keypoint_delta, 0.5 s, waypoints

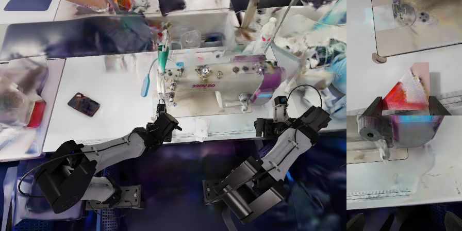R 356 690 319, -1 80 60, 100 1 0, 92. L -64 767 341, 6 78 62, 99 1 -11, 56. Camera 828, -2 89 46, 100 2 0

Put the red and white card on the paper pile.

R500500500495500500504500500 L637508498490504498499502495
